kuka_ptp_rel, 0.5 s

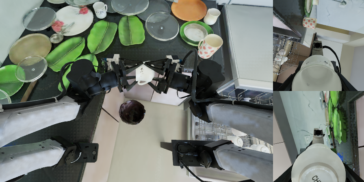R joints 18 84 21 55 -50 95, 279 -32 165, 36 93 -8, -21 -1 -98, 75. L joints -26 85 23 54 39 -96, 283 -1 165, 41 -91 -10, 21 -1 98, 69. Camera 54 -3 553, 36 2 -93, 2 -100 -1

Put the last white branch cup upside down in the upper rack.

R: PTP_REL {A1 -0.34, A2 -0.26, A3 -0.19, A4 -0.22, A5 -0.15, A6 -0.35}
R: GRIP(71.2)
L: PTP_REL {A1 0.28, A2 -0.31, A3 -0.18, A4 -0.07, A5 0.36, A6 -0.01}
L: GRIP(91.5)
